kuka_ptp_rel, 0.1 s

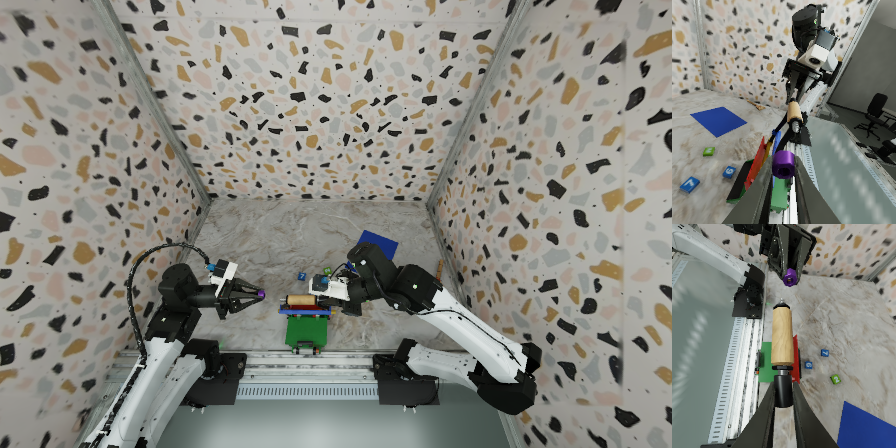R joints 53 59 71 -59 -24 -31, 107 -48 284, 6 73 -68, 99 1 11, 18. L joints -5 30 26 -5 83 -8, 120 127 277, 5 -100 -2, -96 -5 28, 22. Camera -133 -52 872, 64 -3 -76, 0 -100 4

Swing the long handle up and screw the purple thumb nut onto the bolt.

R: PTP_REL {A1 0.05, A2 0.02, A3 0.00, A4 0.05, A5 0.05, A6 0.05}
R: GRIP(0.0)
L: PTP_REL {A1 0.00, A2 0.04, A3 0.17, A4 -0.33, A5 -0.01, A6 0.31}
L: GRIP(0.0)
